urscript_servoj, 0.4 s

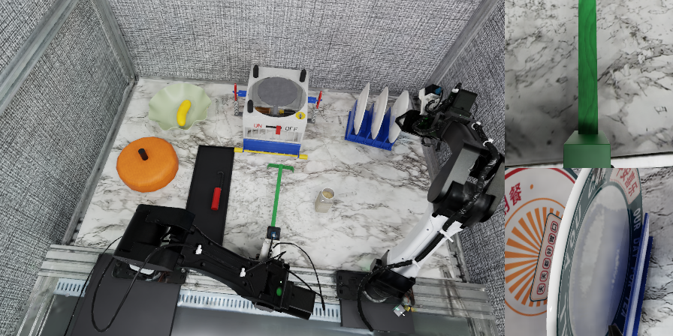R joints -21 112 83 -23 -30 -5, 495 -414 140, 69 26 -68, 3 -94 -33, 27. L joints -100 107 66 -53 -36 -98, 41 -14 58, 59 -5 -81, -8 -100 1, 20. Camera -161 22 871, 51 3 -86, 9 -100 1
servoj([-0.3731, 1.9542, 1.4489, -0.4012, -0.5214, -0.0951]) # right
rq_move(182) # right
servoj([-1.7486, 1.8640, 1.1468, -0.9230, -0.6227, -1.7090]) # left
rq_move(202) # left

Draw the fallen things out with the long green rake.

servoj([-0.3704, 1.9257, 1.4413, -0.3617, -0.5168, -0.0858]) # right
rq_move(180) # right
rq_move(255) # left
